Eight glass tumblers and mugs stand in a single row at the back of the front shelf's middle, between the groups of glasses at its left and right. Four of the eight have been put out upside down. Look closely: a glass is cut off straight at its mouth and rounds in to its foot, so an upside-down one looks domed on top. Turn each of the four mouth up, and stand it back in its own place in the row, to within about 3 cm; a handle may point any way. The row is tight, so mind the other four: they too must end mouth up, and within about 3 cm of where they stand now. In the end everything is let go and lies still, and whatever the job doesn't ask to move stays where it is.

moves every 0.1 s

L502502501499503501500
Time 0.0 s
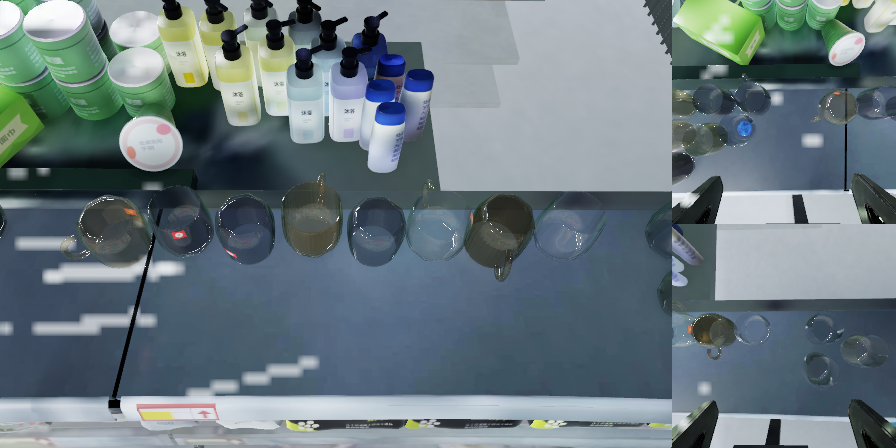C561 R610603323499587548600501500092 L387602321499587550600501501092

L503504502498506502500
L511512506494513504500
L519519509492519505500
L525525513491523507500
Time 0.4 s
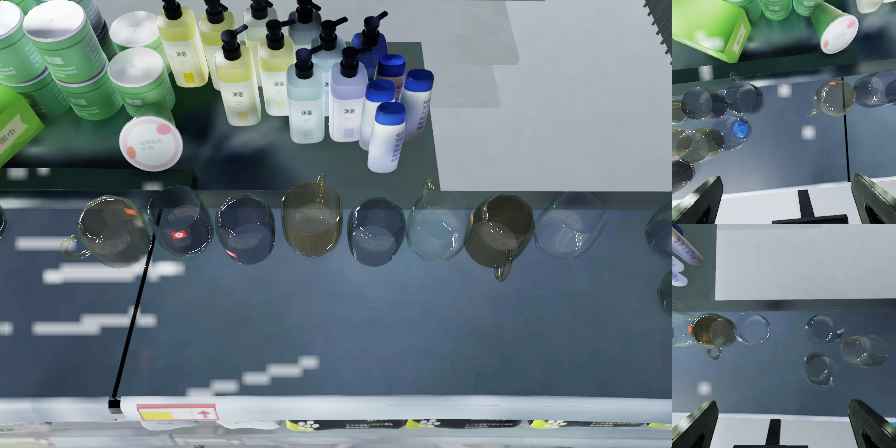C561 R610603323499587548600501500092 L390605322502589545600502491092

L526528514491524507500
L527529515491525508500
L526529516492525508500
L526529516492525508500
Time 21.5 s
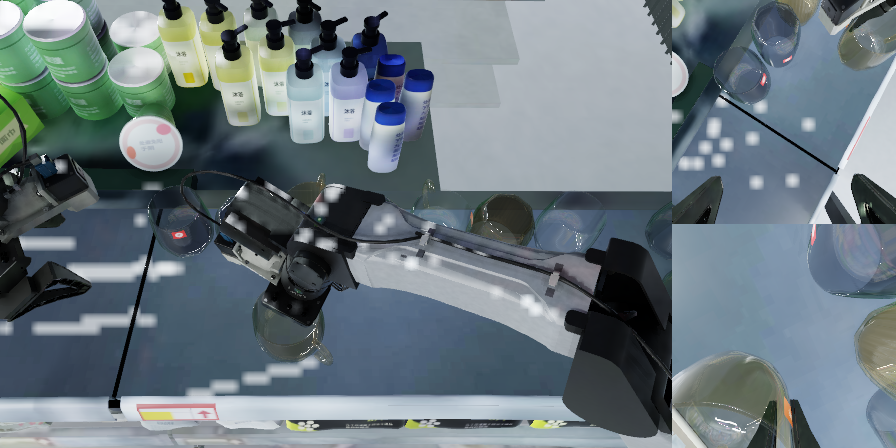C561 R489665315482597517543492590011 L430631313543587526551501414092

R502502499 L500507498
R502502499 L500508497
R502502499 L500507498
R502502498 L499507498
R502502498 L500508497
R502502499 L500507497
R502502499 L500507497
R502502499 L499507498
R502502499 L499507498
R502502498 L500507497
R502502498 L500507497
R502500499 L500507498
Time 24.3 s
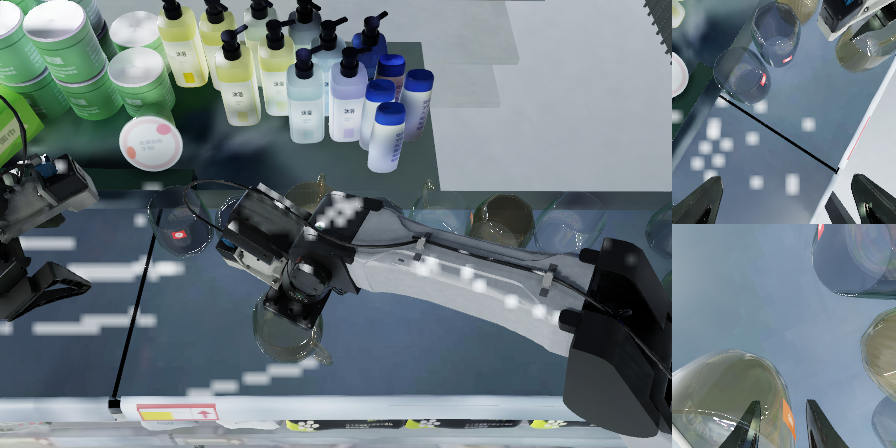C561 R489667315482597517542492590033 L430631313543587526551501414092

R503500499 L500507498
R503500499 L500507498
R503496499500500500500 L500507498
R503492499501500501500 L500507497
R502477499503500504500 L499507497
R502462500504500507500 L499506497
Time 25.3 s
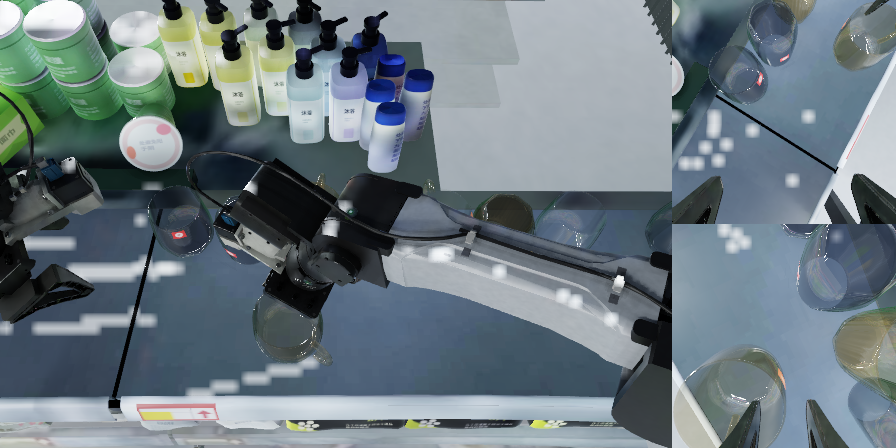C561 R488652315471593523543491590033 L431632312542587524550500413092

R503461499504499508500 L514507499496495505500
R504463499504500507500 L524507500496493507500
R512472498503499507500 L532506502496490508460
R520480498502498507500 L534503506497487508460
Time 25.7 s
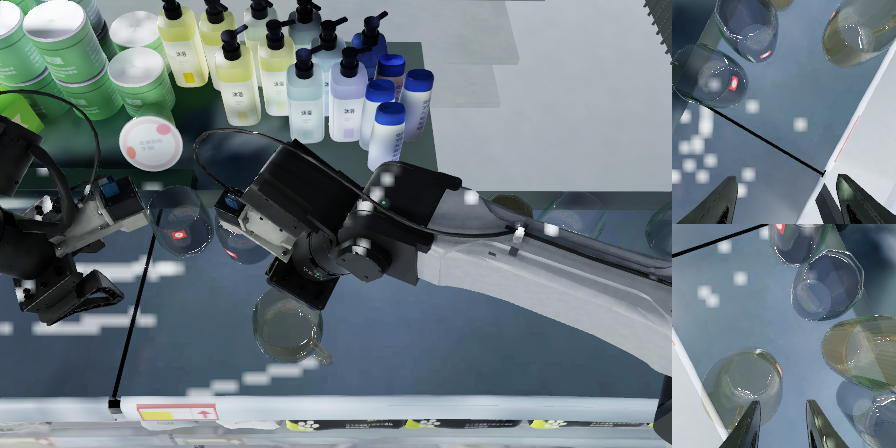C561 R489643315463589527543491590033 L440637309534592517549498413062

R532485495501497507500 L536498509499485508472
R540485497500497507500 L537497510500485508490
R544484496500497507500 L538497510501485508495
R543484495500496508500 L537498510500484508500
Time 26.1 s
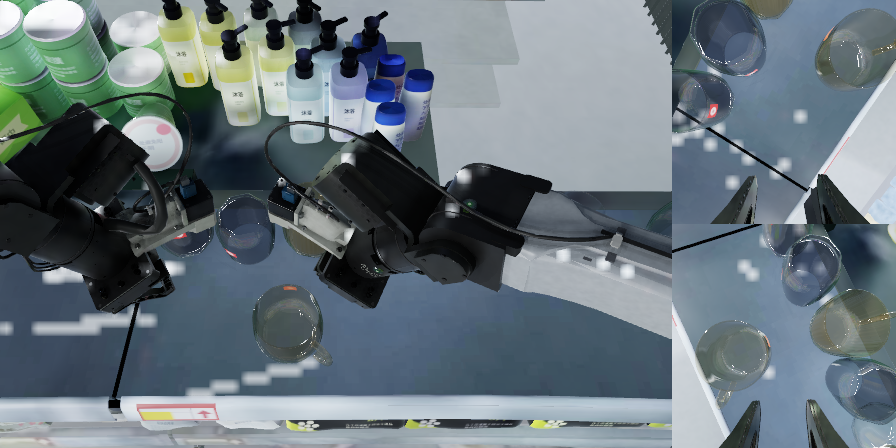C561 R501639315456586527542493590033 L454639310524596515554500416044

R542486493500496508500 L537499509500484508500
R541487492500495507500 L538499509500485508500
R541488492500495507500 L539499508500486508500
R540488493500494508500 L540499509501486507500
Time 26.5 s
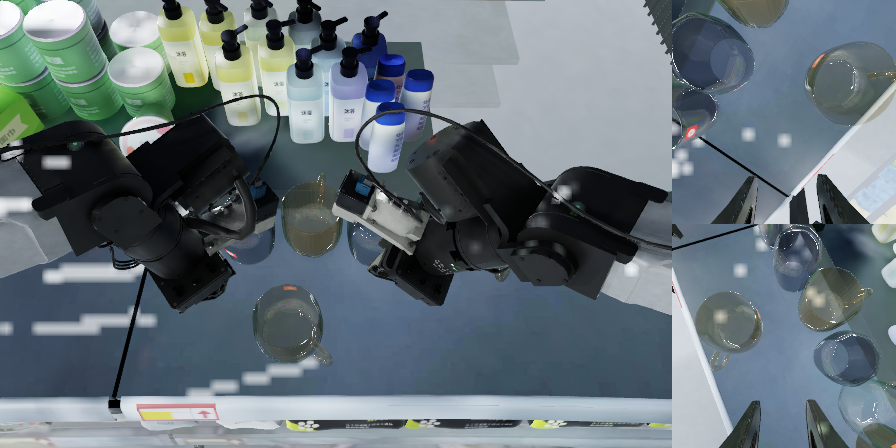C561 R516634314449582526541496591033 L467641310511599512561503421043

R540489492500494508500 L539501509501486506500
R537490492500494508500 L535503508501487506500
R524493492500494506500 L523501508502489504500
R520494492500495505500 L514503508503491502500
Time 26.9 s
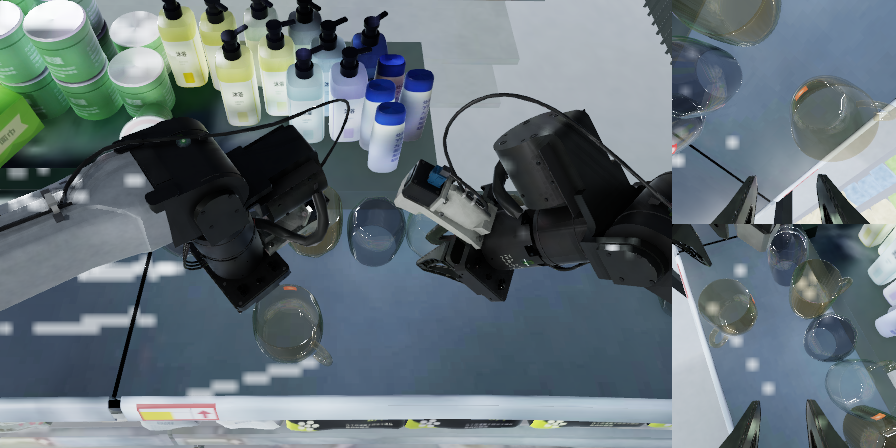C561 R527631314443578526539497592033 L477644311503599510566506425043

R518497492499495505500 L508504508503493501500
R520497493499496504500 L506505507503494501500
R517497492499496504500 L506506506502495501500
R512500492499496503500 L506503506503496500500
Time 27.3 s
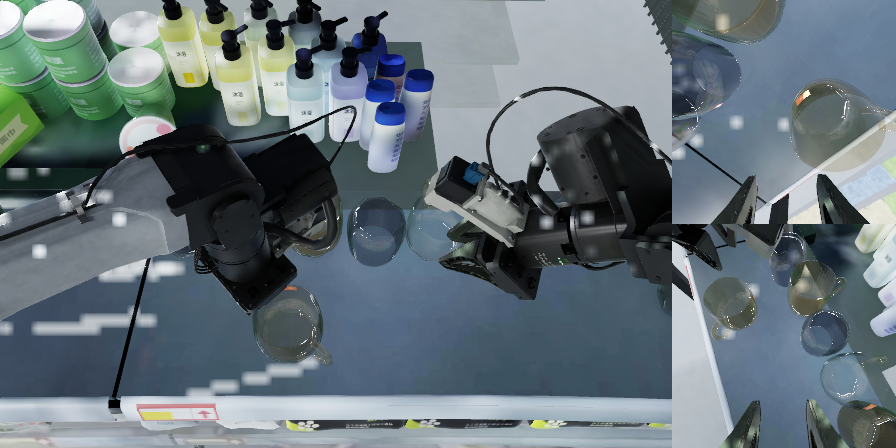C561 R533628314439575526537498593033 L478647311499599510569508428043

R511501492498497502500 L505503506503497499500
R510502493498497502500 L504504506503497499500
R511501494498497503500 L502506505502497500500
R510501494498497503500 L499509503502497501500
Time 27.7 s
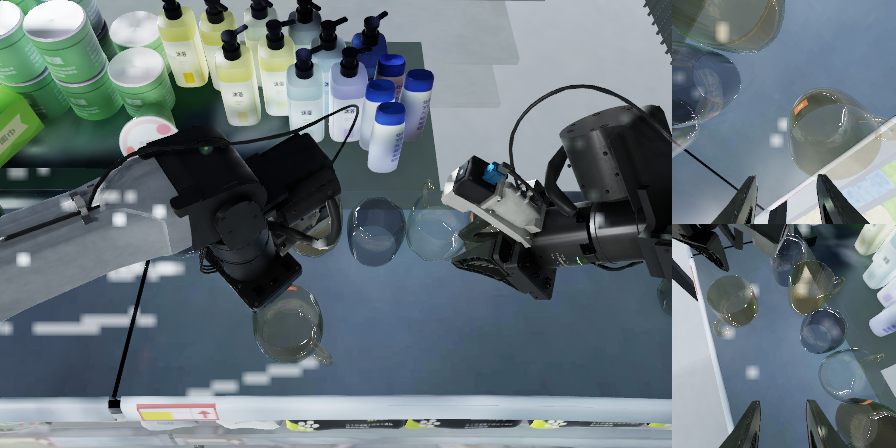C561 R536628313437573525535499593033 L480647312502599512569507428043

R510501493498497503500 L498511502501498502500
R507502493498498502500 L497510502501498502500
R505503493498498501500 L498506502
R504503493498498501500 L498506502501498502500
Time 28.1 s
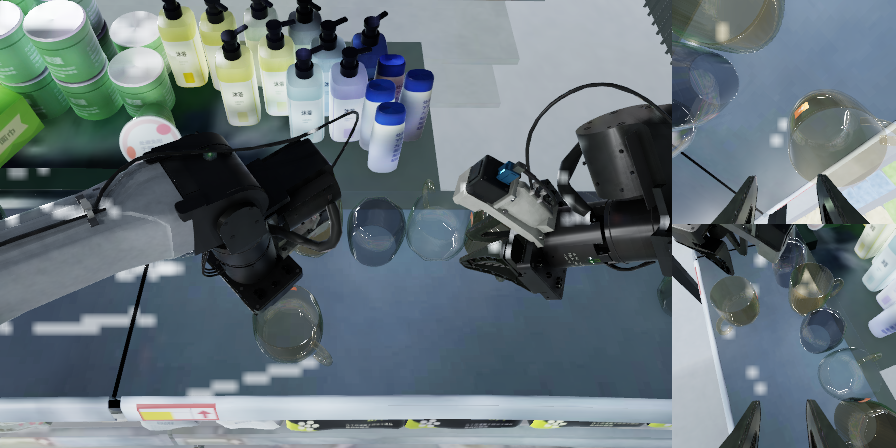C561 R537627313435572524534499594033 L480649312501599512569507428043

R504504494497499501500 L498504502
R503504495 L498504502
R503504495 L498504502
R503504495 L498504502
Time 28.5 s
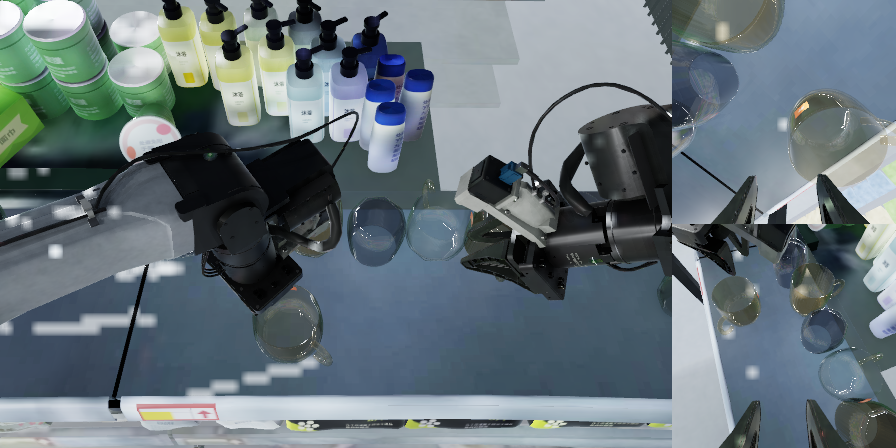C561 R538627313434571524534499594033 L479649312501599512569508428043

R503504495 L498504502
R503504495 L498504502
R503504495 L498504502
R503504495 L499504501
R502503497 L500503501
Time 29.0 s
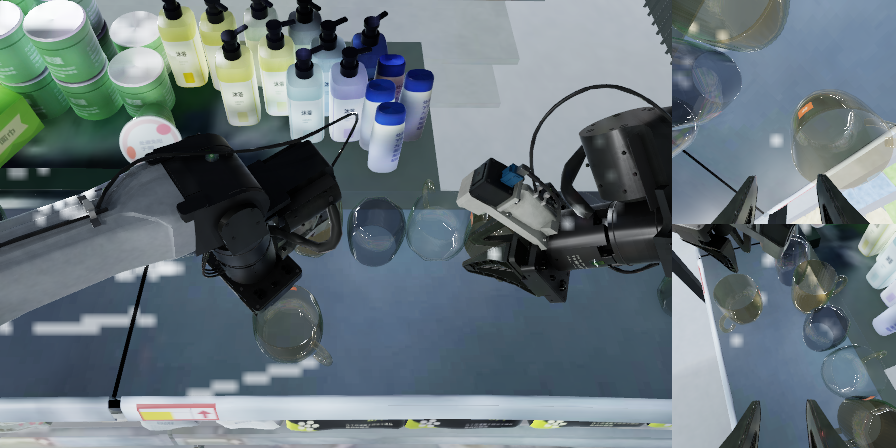C561 R538628312434572523534501594033 L479650312500599513570509429043

R501502498 L500502501
L500502501
hold
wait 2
L501505500
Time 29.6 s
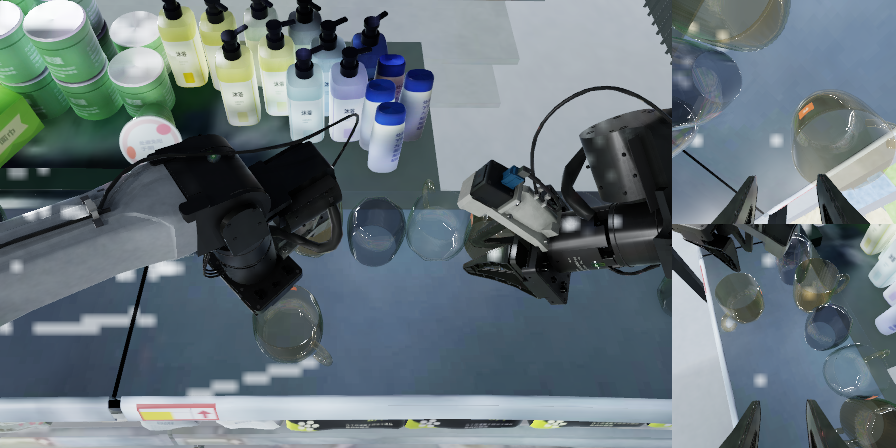C561 R538628312434572522533502594033 L479650312500599513570509429043

L502508499
L503519498
L504528497
L501535496
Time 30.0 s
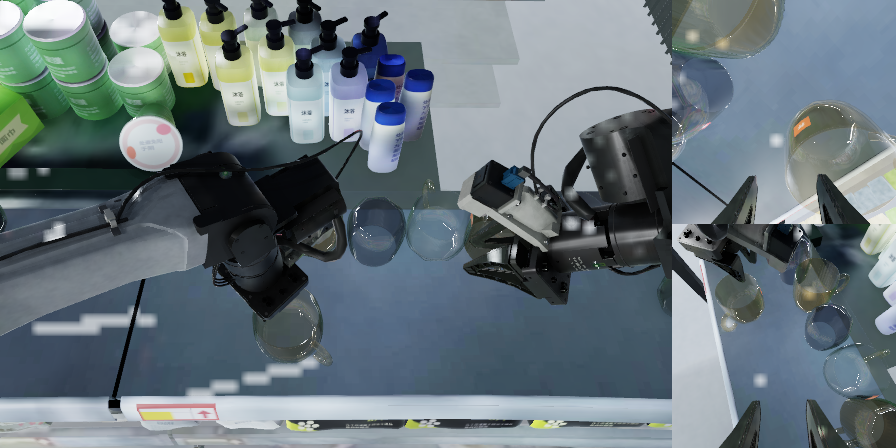C561 R538628312434572522533502594033 L481657312501599514570509430043

L498536496
L497526497
L497517498
R499501502499500498500 L499507499
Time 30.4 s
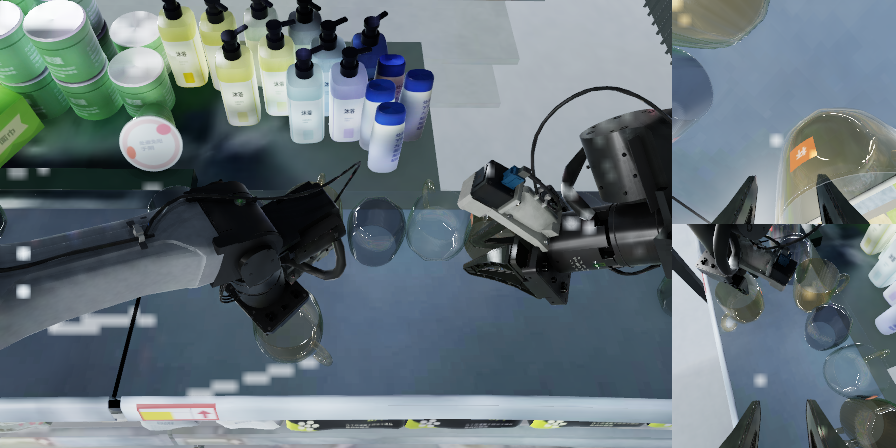C561 R539628311434572522533502594033 L480666312500599513570509430043

R498502504498501496500 L500502500
R491505515497501491500 L500500500500500500460
R485507527496502487500 L500500500500500500460
R478508538497503484540 L500496500500500500482
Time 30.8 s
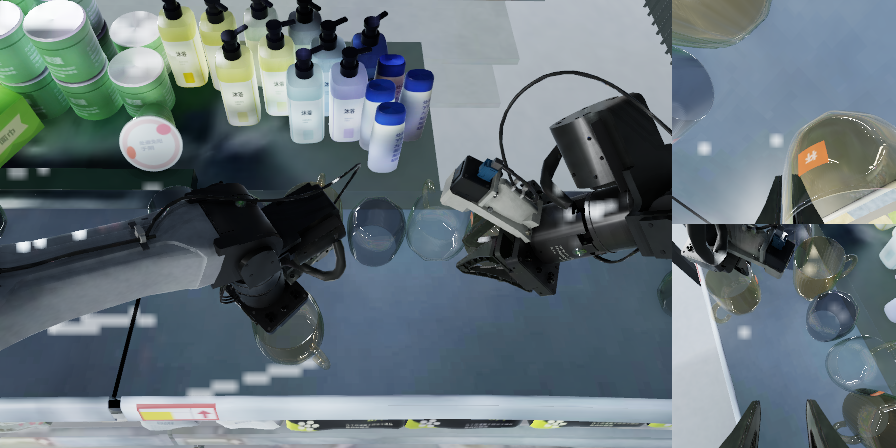C561 R537632314442580516534506594044 L480666312499599513570510430008

R477509540498503484540 L501492499499500499493
R477509541499504484537 L501477499499500499492
R479509540499504485520 L502462500500500499492
R483505532500504488509 L508458503502500496492
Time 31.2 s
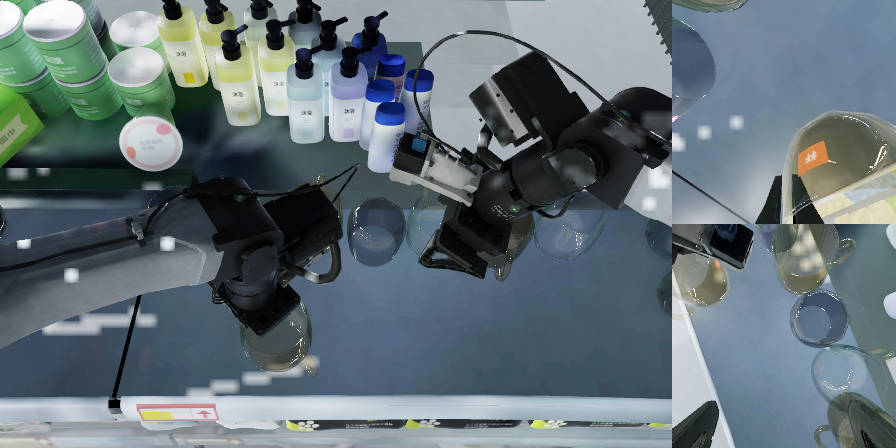C561 R531636325457590512536505593092 L477663310493599509570511429008

R483506531500504489500 L514450508504501492492
R482506531499504489500 L509445506503501493492
R481507530499504490500 L507446505503501493492
R481514530498504488500 L497452507504504492492
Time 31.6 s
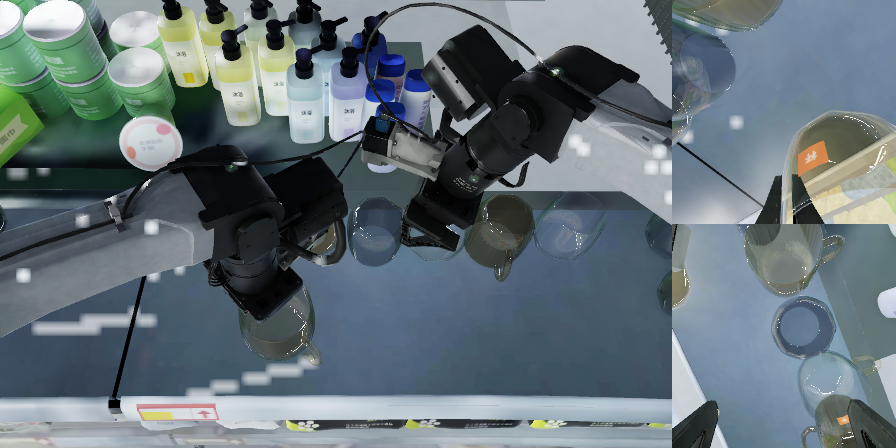C561 R526639332468595508538505592092 L478653310494599510570511429008

R480517531498504486500 L485457507503506492492
R482524527499504487500 L471460505503508493492
R486530520500504490500 L460463504503508493492
R492528511501503493500 L456469502502509494492
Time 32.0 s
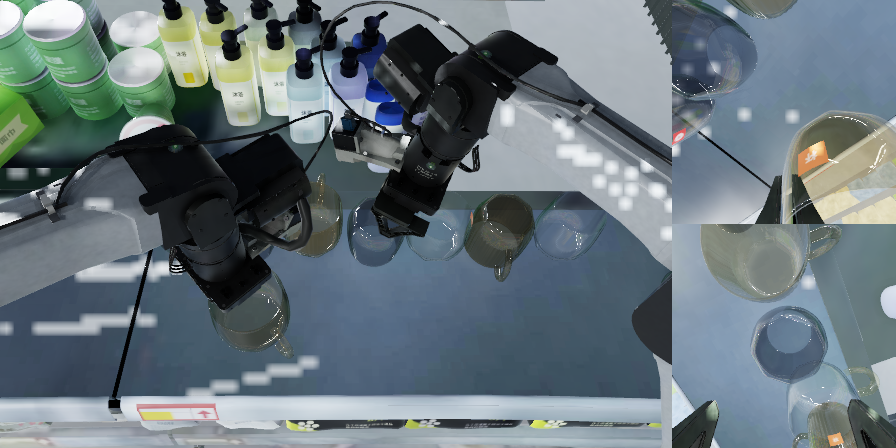C561 R523647338480598504540504592092 L468647311495599511567511426009

R494523508502502496500 L457475501501510495492
R494516506503502498500 L459477501501511494492
R497516501500502497500 L459478501501511494492
R498511500500502497500 L460477500501511494492
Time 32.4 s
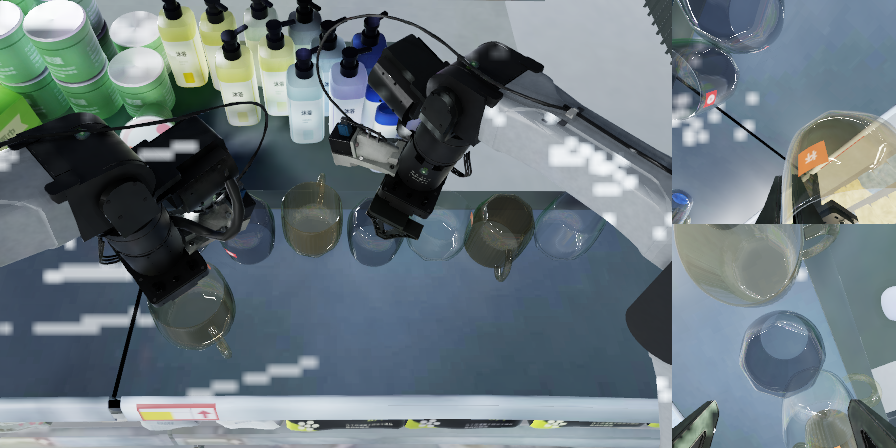C561 R522650340480598506541503591092 L453644312495599510562511422009

R497508501 L461478500502512493492
R497508501 L461480499501512494492
R496508501 L461481498501512494492
R496508501 L462481500501513494492
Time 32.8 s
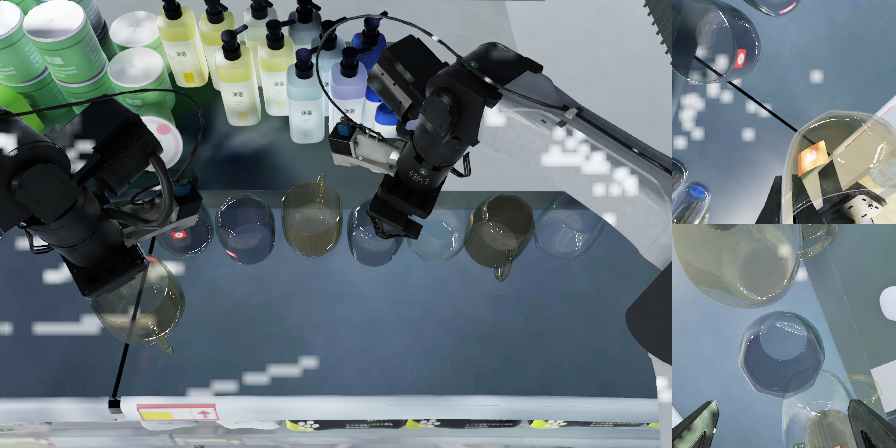C561 R522650340481598506541502591092 L438641312497599511557510418009

R497508500 L460482499501513495492
R498508500 L462483506501513495492
R498508500 L465484511501513495492
R497507500 L471485520501513495492
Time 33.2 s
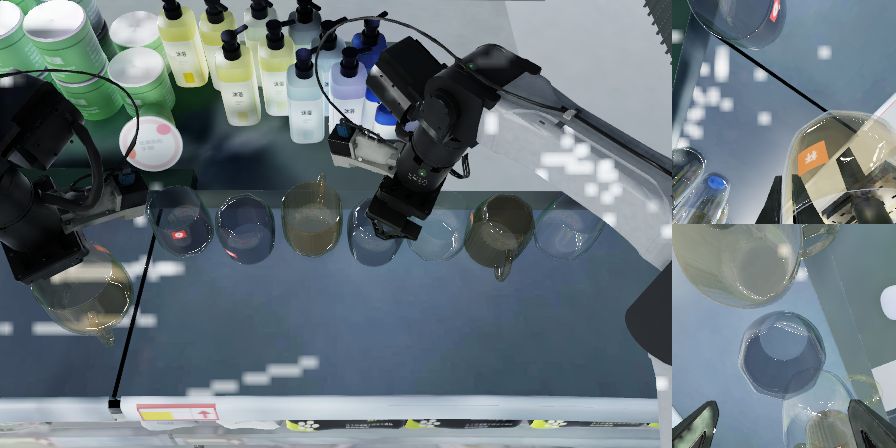C561 R522650340481598507541502591092 L424640316498600509552509415009

R497506501 L477485526502513495492
R497506501 L489484537502512494492
R497506501 L498484544503510494492
R497506501 L504485546504508494492
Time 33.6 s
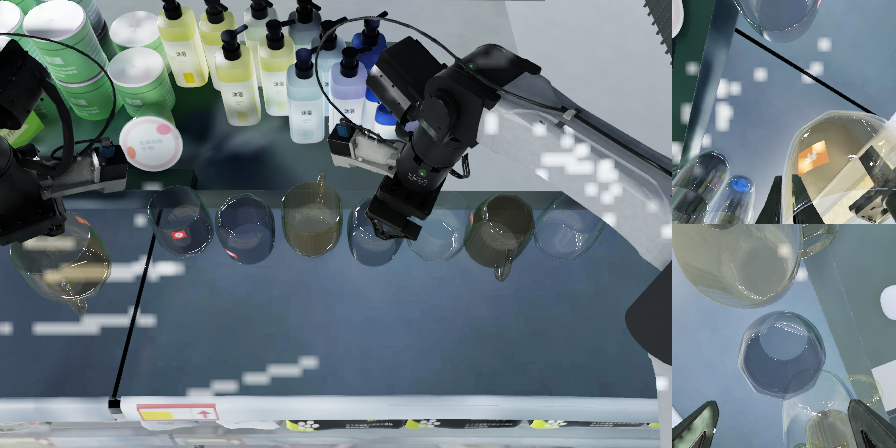C561 R522650340481598507541502591092 L418640327499600507546507411009

R497506501 L506485545504506494492
R497506501 L506484545504505494492
R497506501 L505483545504504494492
R497506501 L504485540504503494492
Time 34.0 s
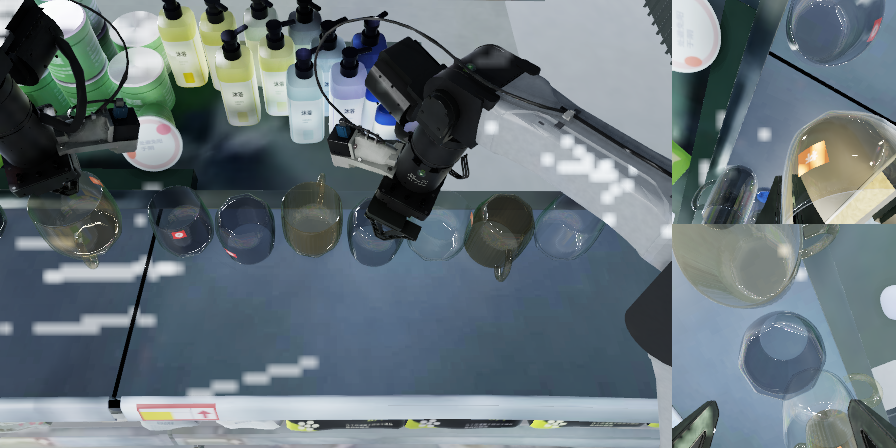C561 R522650340481598507542502591092 L418640340500600507544507410009

R498506501 L504486535504502495492
R498506501 L504495523504502495492
R498505501 L503504515504502495492
R498505501 L502512508504502495492
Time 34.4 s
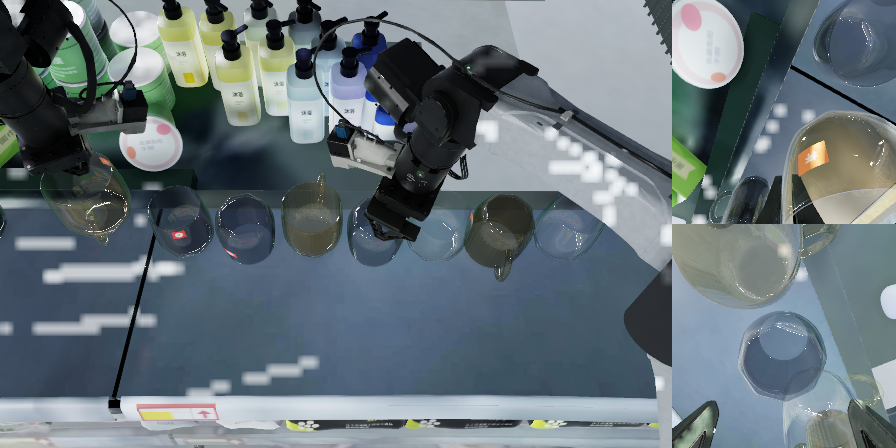C561 R522651340482598507542501591092 L419643349501599510543509410009

R498505501 L501523501501502495492
R498505501 L500526496499502496492
R498505501 L500523497500501496492
R498505501 L501510498501501495492
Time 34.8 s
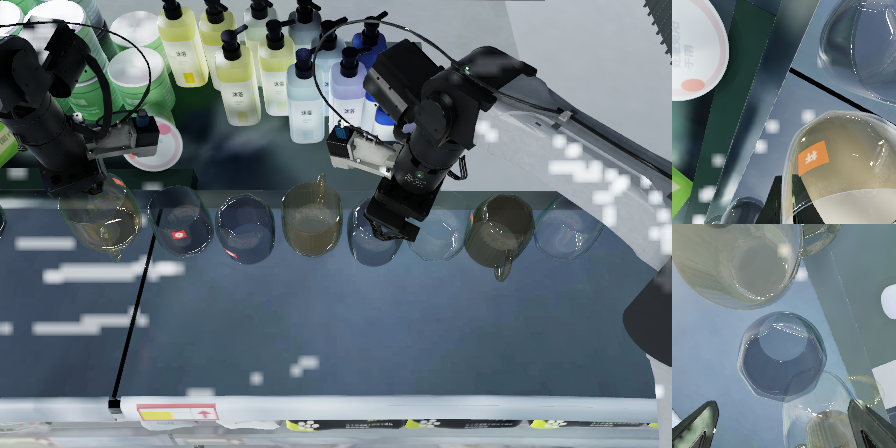C561 R521651340482598507542501591092 L419655349500600508543507410009

R498503501 L501507498501501495492
L501507500502501495492
L501508500502501495492
R500498501 L501503499501501495492
